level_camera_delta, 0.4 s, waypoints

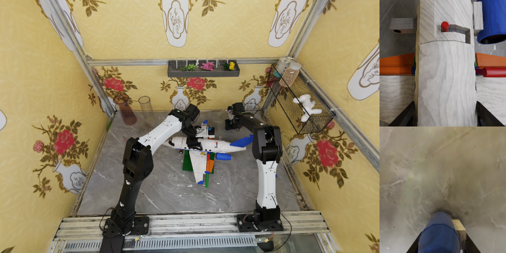R 269 806 677, -7 87 49, 99 0 15, 43. L 57 694 462, 52 85 -5, -12 1 -99, 68. Camera 849, 0 77 64, 100 0 0

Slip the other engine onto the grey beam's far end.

R498498503501500500486 L498501500500500500486
